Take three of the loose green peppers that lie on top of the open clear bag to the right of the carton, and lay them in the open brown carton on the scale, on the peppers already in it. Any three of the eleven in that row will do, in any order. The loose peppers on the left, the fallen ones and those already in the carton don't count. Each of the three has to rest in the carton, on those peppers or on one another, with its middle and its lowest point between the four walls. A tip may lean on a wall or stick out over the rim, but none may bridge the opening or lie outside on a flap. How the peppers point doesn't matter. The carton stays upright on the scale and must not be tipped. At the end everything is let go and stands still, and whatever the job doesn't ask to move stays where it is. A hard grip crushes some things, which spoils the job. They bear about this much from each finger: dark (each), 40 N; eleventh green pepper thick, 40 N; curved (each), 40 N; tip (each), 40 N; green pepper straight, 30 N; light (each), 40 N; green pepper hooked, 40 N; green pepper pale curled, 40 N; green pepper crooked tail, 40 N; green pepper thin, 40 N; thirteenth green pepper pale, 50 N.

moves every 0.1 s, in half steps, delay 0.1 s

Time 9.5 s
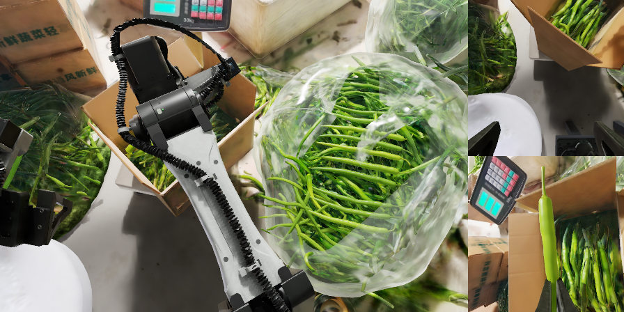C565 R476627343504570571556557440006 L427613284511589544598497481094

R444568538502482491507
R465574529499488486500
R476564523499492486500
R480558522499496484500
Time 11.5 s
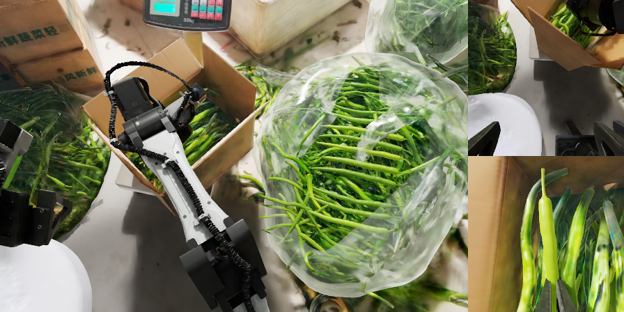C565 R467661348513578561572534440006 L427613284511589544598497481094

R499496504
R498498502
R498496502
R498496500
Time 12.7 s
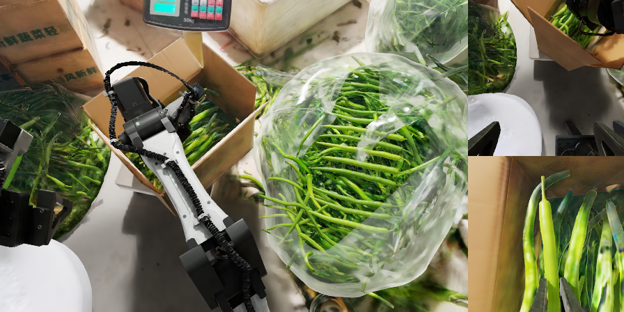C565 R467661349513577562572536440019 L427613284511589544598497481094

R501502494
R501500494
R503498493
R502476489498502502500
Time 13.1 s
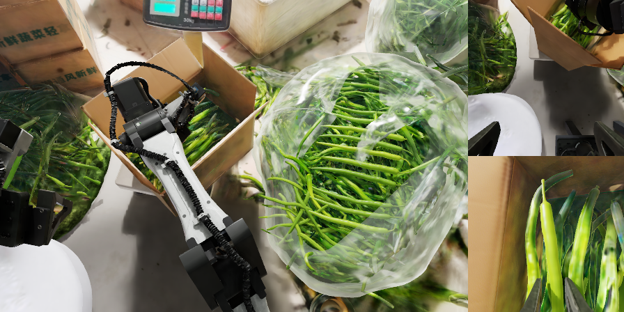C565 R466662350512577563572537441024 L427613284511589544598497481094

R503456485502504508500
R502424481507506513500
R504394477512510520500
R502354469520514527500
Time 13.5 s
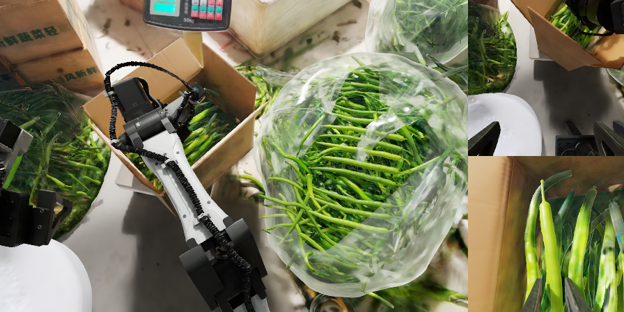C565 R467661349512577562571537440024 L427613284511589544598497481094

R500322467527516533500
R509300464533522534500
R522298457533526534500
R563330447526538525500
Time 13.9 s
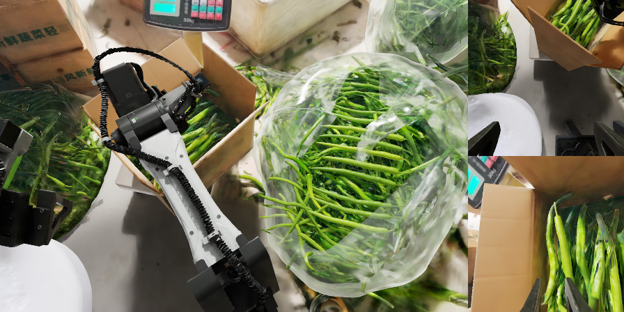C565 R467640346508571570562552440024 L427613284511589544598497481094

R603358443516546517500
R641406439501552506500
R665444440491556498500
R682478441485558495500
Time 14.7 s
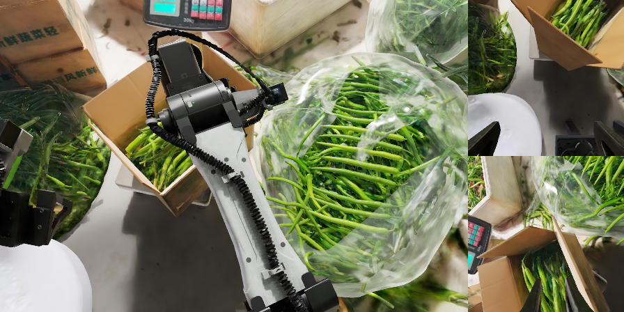C565 R505628333536575555529547417024 L427613284511589544598497481094

R645534440493544495500
R634544448497542496500
R625546463504538497500
R616552470509536496500
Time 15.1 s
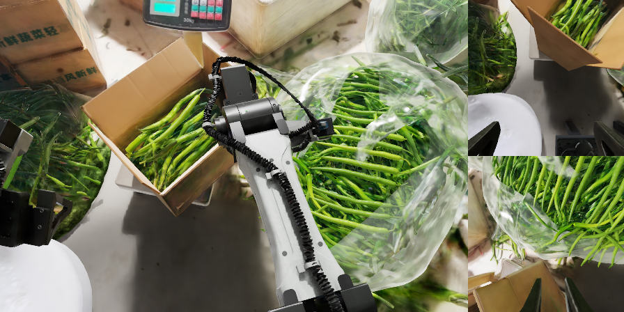C565 R528642322548580535513533406024 L427613284511589544598497481094

R611556476511534496500
R608554480513534495500
R605550487515534495500
R596542493515530493500
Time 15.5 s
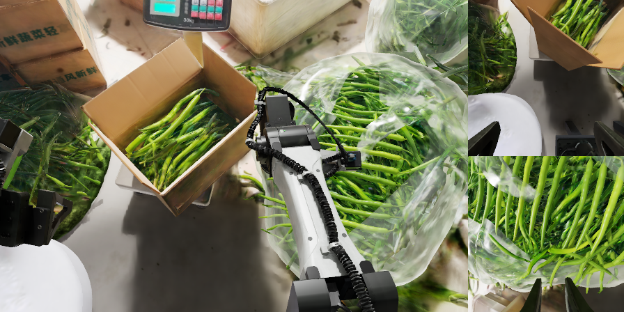C565 R546659315554581521498526404024 L427613284511589544598497481094

R589542494513528493500
R575540495511524492500
R566544495507522493500
R554542495503518493500
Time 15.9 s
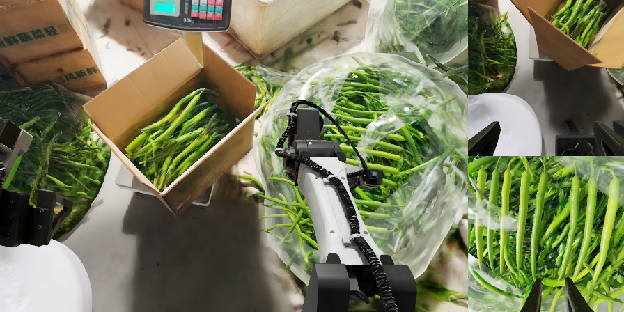C565 R559667312557580516486529405024 L427613284511589544598497481094

R546536495501516494500
R532520498503512493500
R520508498503508493500
R514502499503508495500
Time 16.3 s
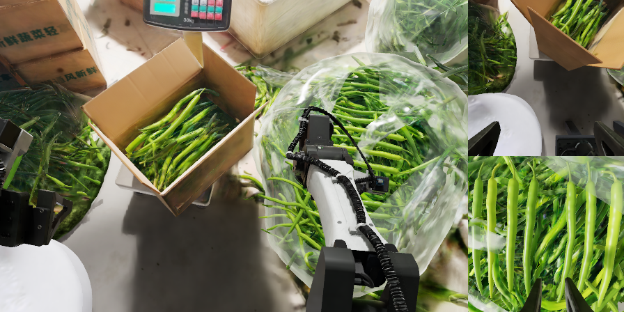C565 R564673312558580513482529406024 L427613284511589544598497481094

R512500498501506496500
R512500498501506496500
R512500498501506496500
R512502498501506496500
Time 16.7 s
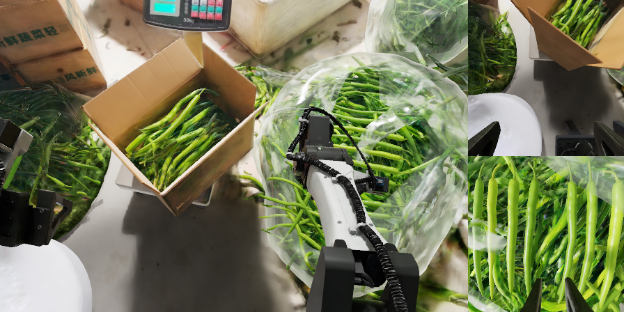C565 R564673312559580514482530406024 L427613284511589544598497481094

R509502496499506496500
R506502499
hold
R500496502
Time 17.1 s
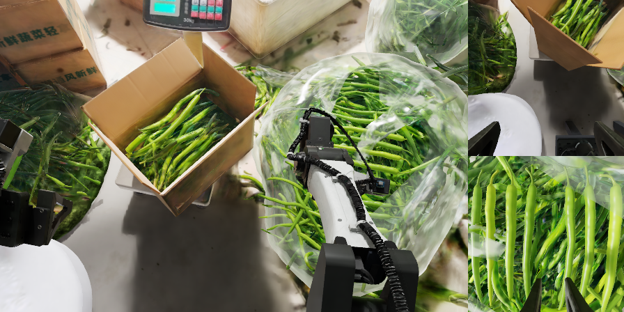C565 R565673311561579512480530407024 L427613284511589544598497481094

R501494504
R499494504
R499494504
R499494504
R499494504
R501496504
R500498500
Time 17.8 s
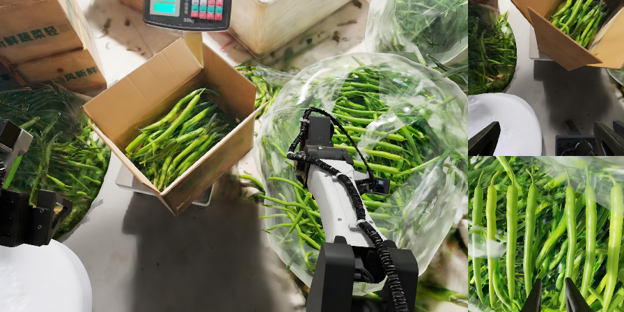C565 R566673312561578512479531407024 L427613284511589544598497481094

R500498500
hold
R518514490496504501500
R539530482490508502500
R551550471484510503500
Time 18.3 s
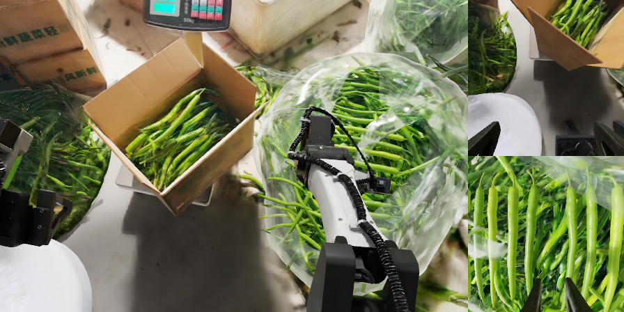C565 R567673312561578512478531407024 L427613284511589544598497481094

R553566467480510504500
R529566474480504504500
R509560482482498504500
R496550489485494505500
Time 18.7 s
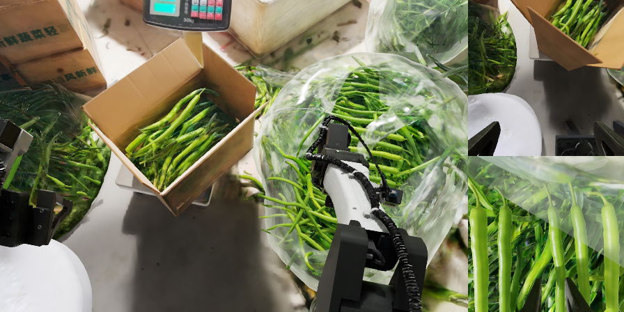C565 R575682306561580500471522407024 L427613284511589544598497481094

R492544491487494505500
R493532495491494504500
R493526495493494504500
R493524495493494504500
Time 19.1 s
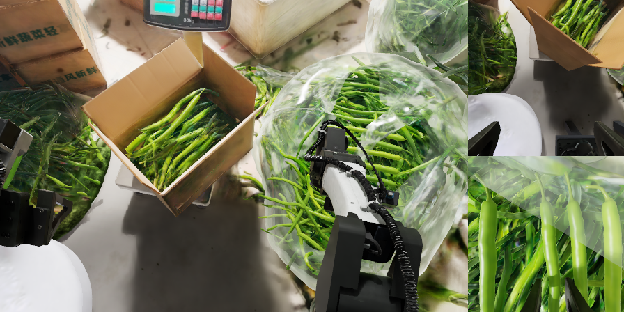C565 R575685306560580497471519406024 L427613284511589544598497481094

R493524495493494504500
R493524495493496504500
R493524495493496504500
R493524495493496504500
R493524495495496503500
R493524495495496505500
R493524495495496505495
R493524495495496505495
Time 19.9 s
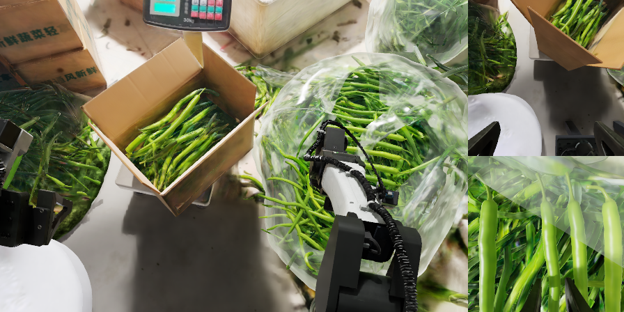C565 R575685306561579497472518406024 L427613284511589544598497481094

R493524495495496505494
R493526495495496505494
R493526495495498505494
R493526493495498507494
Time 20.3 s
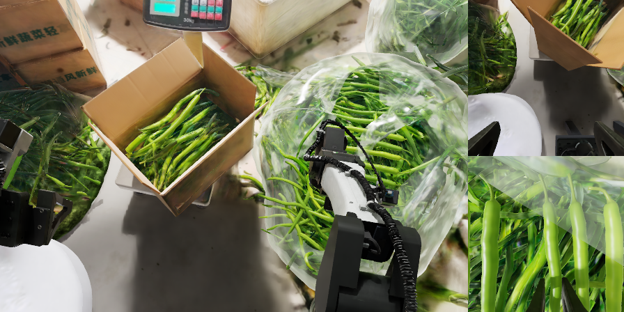C565 R575685306561579498472518406016 L427613284511589544598497481094

R493526493495498507495
R491526494495498507495
R491526494495498507495
R490526492495498507500
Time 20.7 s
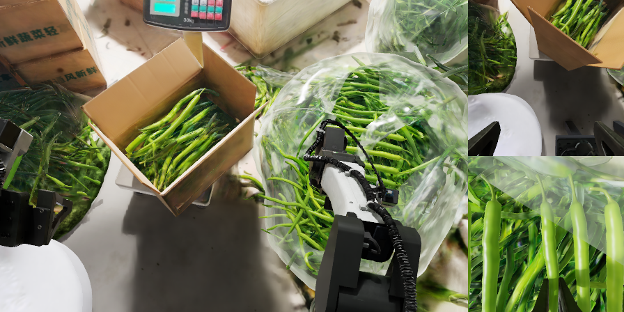C565 R575685306562579498473519406009 L427613284511589544598497481094

R490526492493498507500
R490526492493498507500
R490524492493498507500
R490524492493498507500
R484508491495498507500
R480490490493498507500
R469462490493498507500
R463434487495498507507
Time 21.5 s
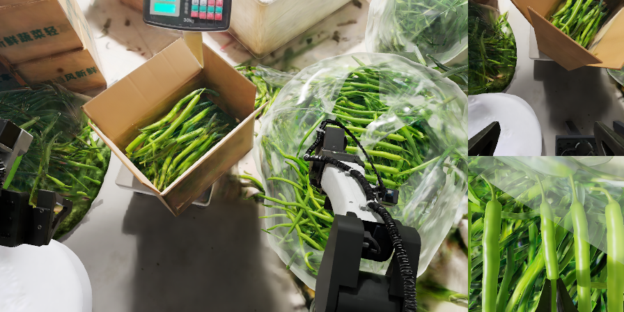C565 R575685306562579498473519406006 L427613284511589544598497481094

R451400489497496507500
R440368494501494506500
R425334503511486504500
R416316507517480505500
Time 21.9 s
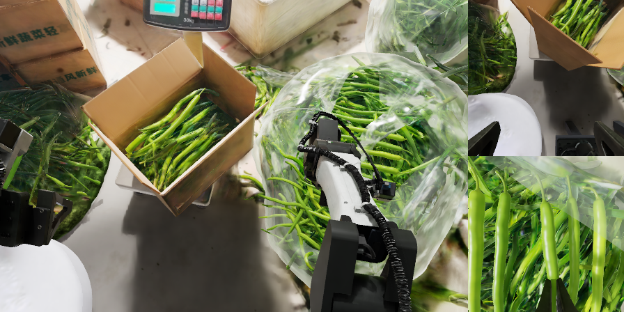C565 R569677307560580497476514404006 L427613284511589544598497481094

R403318505518472507500
R399328506518466509500
R397336506516460511500
R397340504515458511500
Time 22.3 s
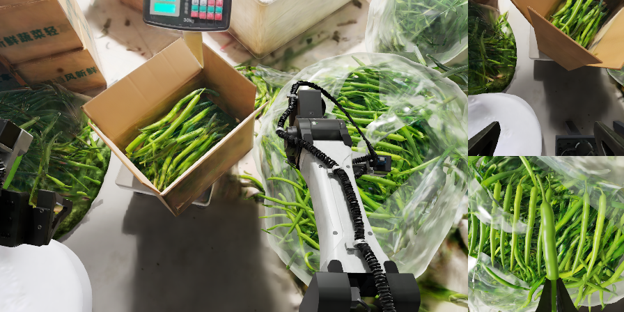C565 R555653314557580515489526404006 L427613284511589544598497481094

R396340509516456511500
R391344508518454511500
R382356510518452511500
R374366511519450513500
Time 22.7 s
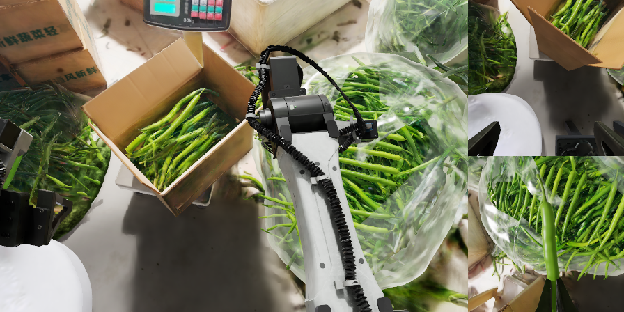C565 R539632321548580535509536407006 L427613284511589544598497481094

R361388520521450512500
R355418529518448511500
R347464541514448507500
R343492550514448507500
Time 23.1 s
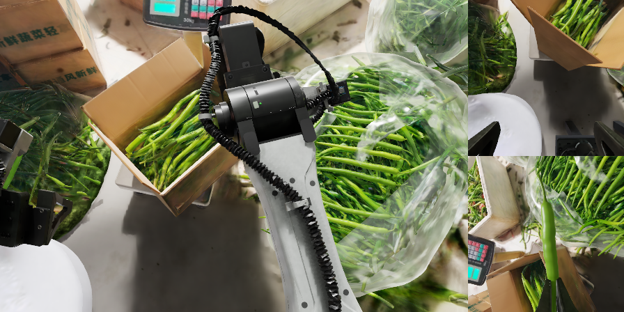C565 R518614326533575557528549418005 L427613284511589544598497481094

R338502559518450509500
R335490570527452513500
R334490576531452514500
R334496578532452516500
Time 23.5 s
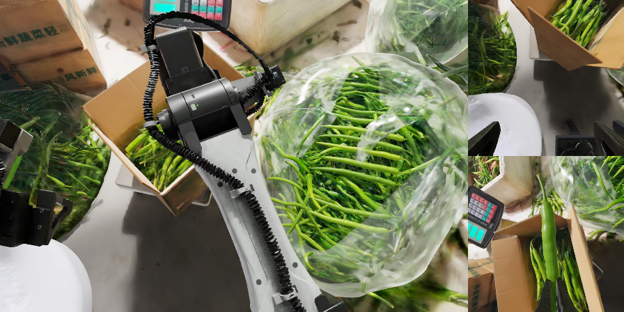C565 R494620334517575564546551428005 L427613284511589544598497481094

R357530568520456508500
R375560560511462502500
R417586543498472492500
R445600529491478485500
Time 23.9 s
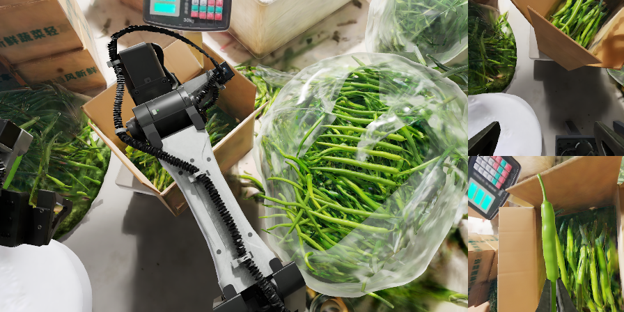C565 R475633343505574567559552438005 L427613284511589544598497481094

R467590517489486484500
R476580511491490484500
R479564508493492485500
R483550506495494487500
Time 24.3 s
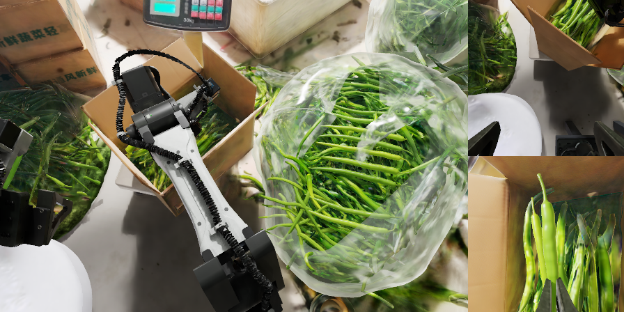C565 R472654345510581558568538437005 L427613284511589544598497481094

R487530505500494488500
R490518502500496490500
R492502502503496493500
R492500502503498495500
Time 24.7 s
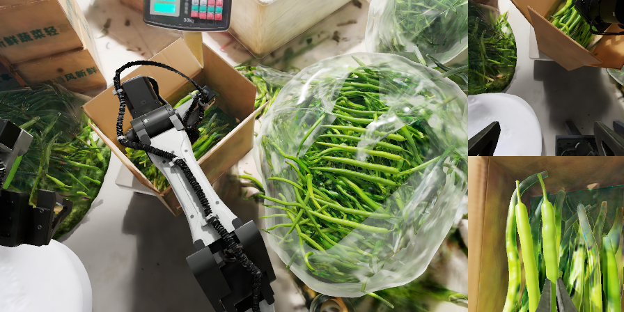C565 R471661345513582556571532437005 L427613284511589544598497481094

R492498502
R492498502
R492498502
R494496499
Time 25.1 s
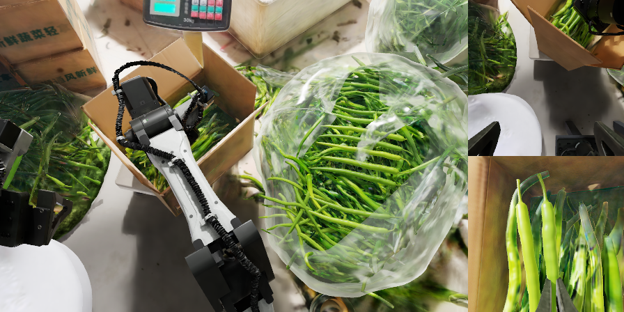C565 R471661345514582556571531437005 L427613284511589544598497481094

R494496499
R494498499
R494498499
R496498499
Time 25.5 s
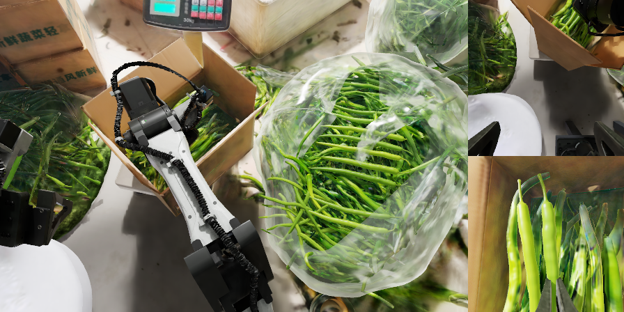C565 R471661345515581557572531437005 L427613284511589544598497481094

R496498499
R496498499
R496498499
R496498501
R496498501
R496498501
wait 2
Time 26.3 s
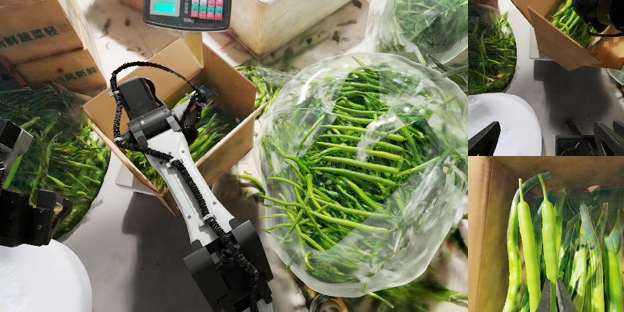C565 R471661345515581557572531438005 L427613284511589544598497481094

hold
hold
hold
hold
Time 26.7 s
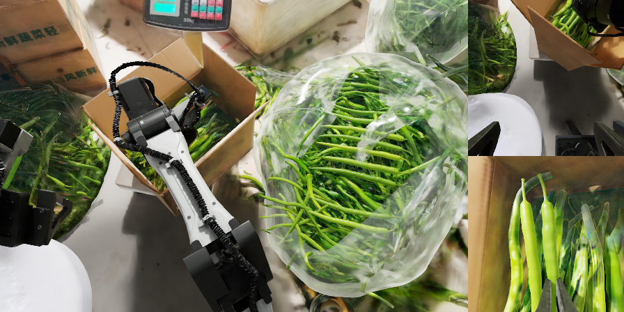C565 R471661345515581557572531438005 L427613284511589544598497481094

hold
hold
hold
hold
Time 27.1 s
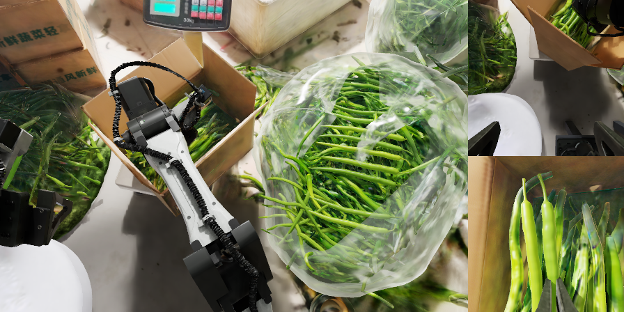C565 R470661345514581557572531438005 L427613284511589544598497481094

hold
hold
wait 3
R502500500500500500519
R502500500500500500519
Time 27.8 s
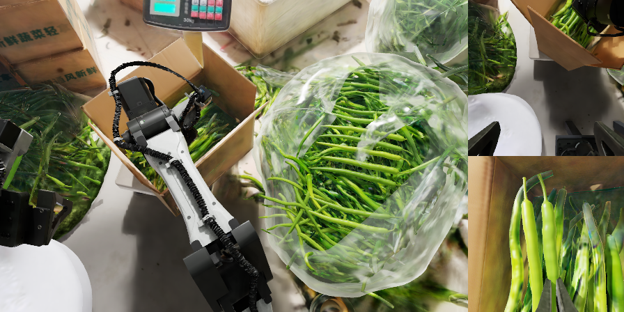C565 R470661345514581557572531438009 L427613284511589544598497481094

R502500500500500500511
hold
hold
hold
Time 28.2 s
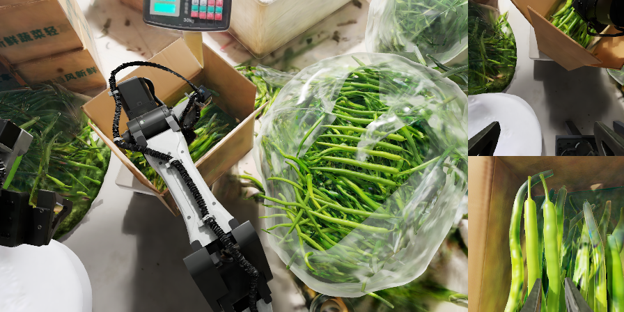C565 R470661345514581557572531438024 L427613284511589544598497481094

R501478496503502504500
R501456494508504509500
R500422488513508516500
R499388484518512521500
R496332482531518531500
R495292476540520535500
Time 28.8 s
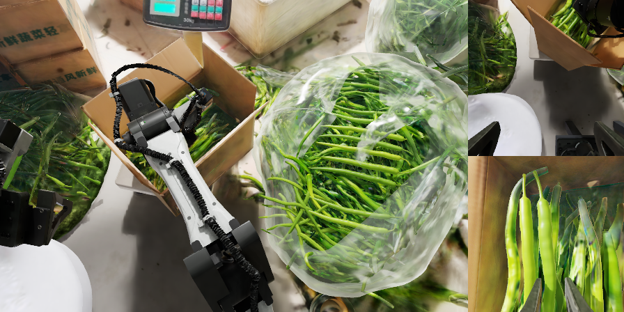C565 R470660344513581557570533437024 L427613284511589544598497481094

R516274468544528534500
R537278462543536532500
R594322461531548520500
R639364460518556511500
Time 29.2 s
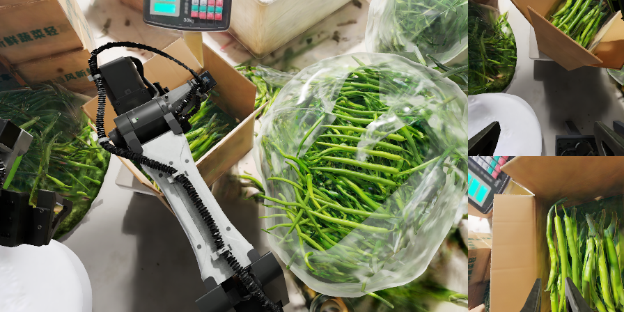C565 R470633342508571569557554438024 L427613284511589544598497481094

R673416457504560501500
R700450460497564495500
R705478457492562491500
R696500450488558490500
